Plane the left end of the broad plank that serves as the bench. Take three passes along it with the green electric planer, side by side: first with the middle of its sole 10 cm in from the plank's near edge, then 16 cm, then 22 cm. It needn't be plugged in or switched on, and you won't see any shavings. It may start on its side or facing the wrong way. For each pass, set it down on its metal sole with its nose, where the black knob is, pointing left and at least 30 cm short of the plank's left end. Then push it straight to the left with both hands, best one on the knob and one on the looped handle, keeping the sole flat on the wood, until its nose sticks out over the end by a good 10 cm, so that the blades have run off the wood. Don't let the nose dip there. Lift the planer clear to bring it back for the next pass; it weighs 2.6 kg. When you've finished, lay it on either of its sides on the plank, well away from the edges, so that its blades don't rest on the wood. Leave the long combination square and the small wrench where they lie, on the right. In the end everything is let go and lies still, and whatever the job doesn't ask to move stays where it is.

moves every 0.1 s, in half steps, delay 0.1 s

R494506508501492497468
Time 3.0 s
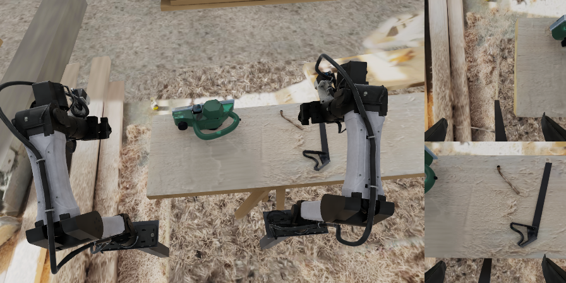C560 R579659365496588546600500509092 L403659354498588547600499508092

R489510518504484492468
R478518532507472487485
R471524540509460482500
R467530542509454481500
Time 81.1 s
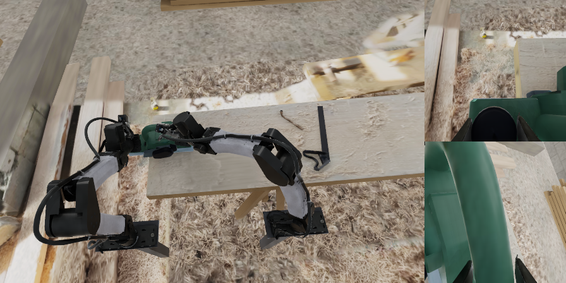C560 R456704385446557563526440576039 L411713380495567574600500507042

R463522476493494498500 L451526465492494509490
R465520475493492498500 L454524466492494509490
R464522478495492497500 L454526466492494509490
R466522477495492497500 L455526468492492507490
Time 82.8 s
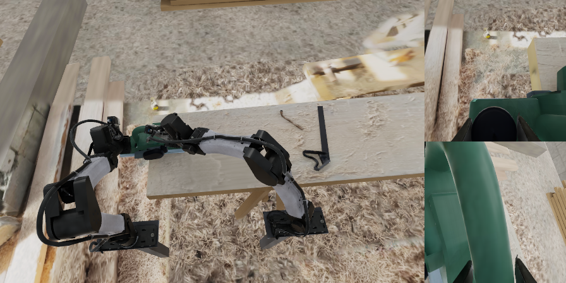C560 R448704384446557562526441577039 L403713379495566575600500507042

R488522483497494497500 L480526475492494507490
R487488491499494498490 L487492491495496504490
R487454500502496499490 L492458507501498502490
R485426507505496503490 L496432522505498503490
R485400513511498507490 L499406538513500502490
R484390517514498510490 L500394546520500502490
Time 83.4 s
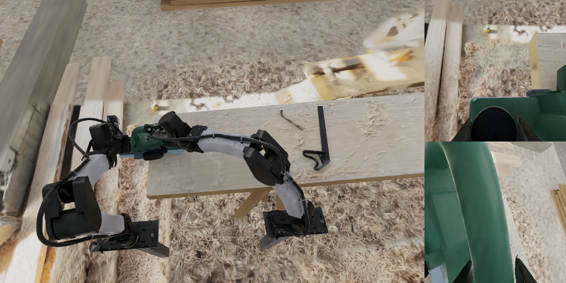C560 R448704384449562559524444579038 L403713378495572569600499508042

R486378521519498513490 L501384556528502502490
R486380521521496514490 L501390556530502503490
R487386519521496514490 L503400551532502501490
R485394513519494513490 L503410545529500497490
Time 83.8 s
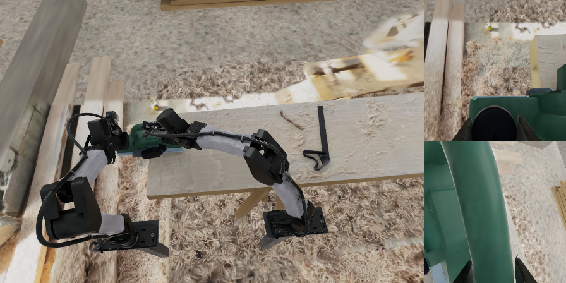C560 R448701385450562560525444579038 L402709380493572569600502507042

R486400509519494513490 L504416541526500496490
R484400509519494515490 L504418539527500498490
R484400509519494515490 L502416539527500498490
R484400509519494513490 L502418539527500498490
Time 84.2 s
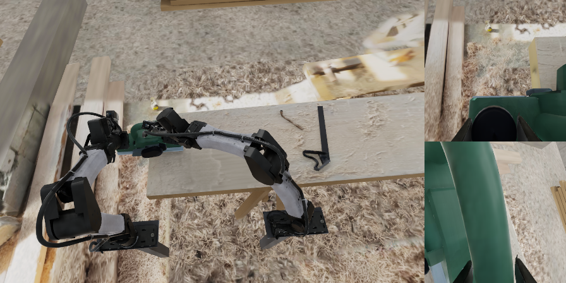C560 R448701385451563560525444579038 L402709380493572569600503507042

R484400509519494513490 L502418539527500498490
R492398507519496515490 L508416539526502496490
R499396504521500514490 L514416538526506496490
R515392495523506514490 L525414534526512496490
R532388488526514515490 L539412532528518496490
R559380475528524515490 L563412529528530496490
R580364467529534512490 L582410527529538491490
R564360478527526513490 L567408527529532491490
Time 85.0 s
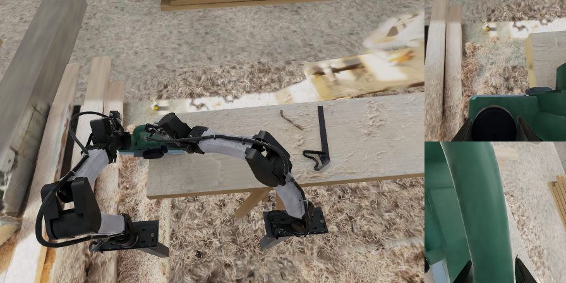C560 R454703381456562565532443575038 L407709380499573568600503498042

R539362492528516515490 L544408526529522491490
R532364496528514516490 L539406524529520493490
R553362482528526516490 L559408522527530494490
R552362486528524516490 L555408521527528494490
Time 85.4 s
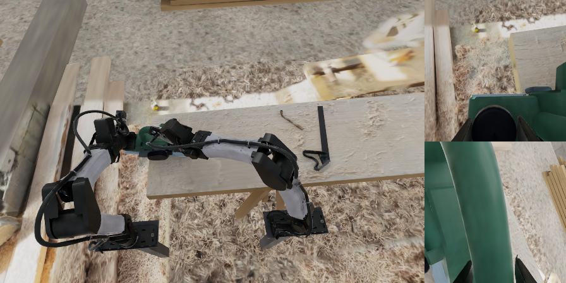C560 R458702378462562569536441572038 L412709380505573568600502491042

R542360495528520516490 L544408522529522493490
R554358492530526516490 L555408523527526494490
R549360495529522518490 L551410522527524494490
R544362499529520518490 L545410524527522494490
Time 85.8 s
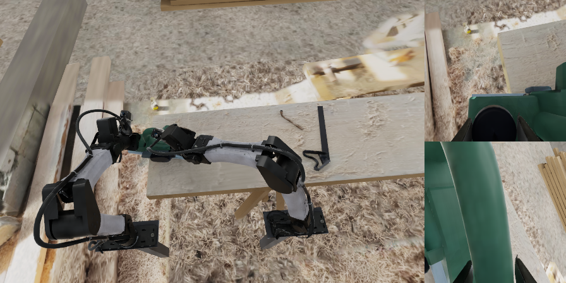C560 R463701374468562572541441569038 L417709380511573568599501483042

R540362502531520518490 L541412523527520494490
R535362506530518516490 L534412523527518494490
R534362508530516516490 L532412522527518492490
R529362512530514516490 L528412523527514492490
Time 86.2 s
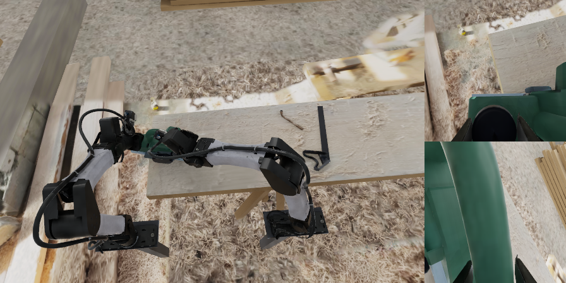C560 R465701372470561573543440568038 L419709380513573567598501480042

R553362496531526518490 L555414523525526492490
R553362496530526516490 L555414521525526492490
R549362502530524516490 L551416522525524492490
R558366492531530518490 L563420520523530493490
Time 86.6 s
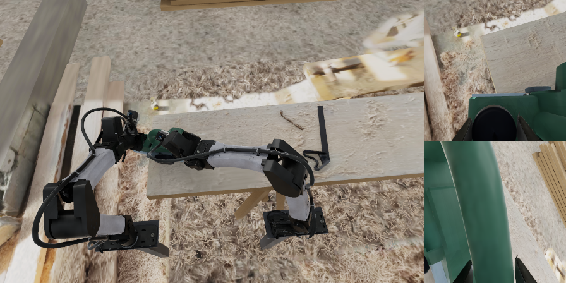C560 R468700370474561575546440565038 L423708380517572567597500475042

R562370489531532518490 L567422519523532493490
R579370478533542517490 L591426518520542492490
R564372491533534517490 L573426519520534492490
R573376486534540517490 L586430520520540492490
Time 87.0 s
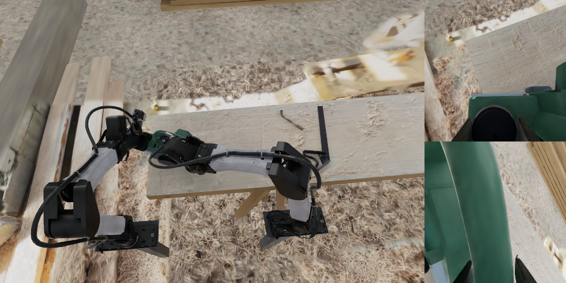C560 R474699365483561577553439559038 L430707379525572565594500465042

R569380487534538517490 L583436518518538490490
R581382479536542516490 L601442515516544491490
R585384476538544515490 L609444513514548491490
R579384478540542515490 L606444511514546490490
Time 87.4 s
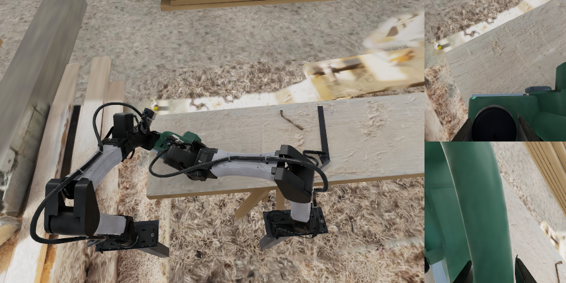C560 R481698359495561579561439551038 L440706380534572561587500451042

R575382479544540514490 L609446508514546490490
R571382480546538513490 L609444506514548490490
R556376491548532512490 L592442507513540488490
R549380495550528514490 L592442505515540487490
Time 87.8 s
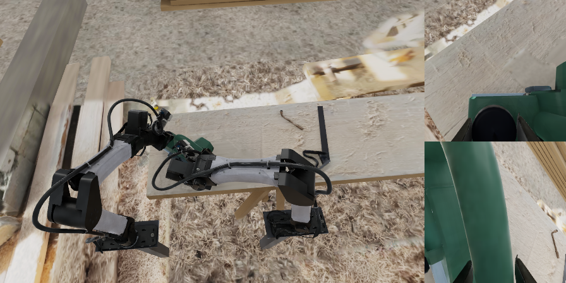C560 R492698351510561578569439539038 L455706379545572553577499436042

R543384497550526514490 L591446503514542490490
R529414506550520514490 L575476504512536490490
R513444515550512512490 L552506507512528490490
R503468522546506507490 L526532502506520494490
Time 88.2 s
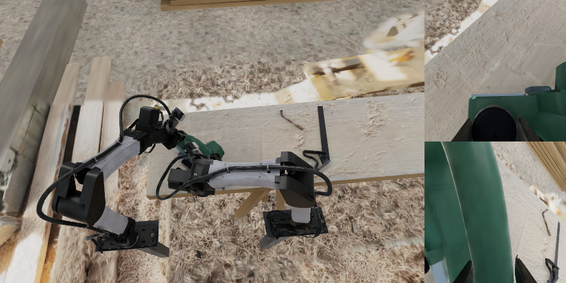C560 R497697347519560578573439530038 L465705380553570548568499427042

R503482522541500504490 L516552491501514496490
R504488513530496497490 L506566473489508497490
R509484508525496492490 L499568463481506500490
R509476510524496490490 L499554463484506501490
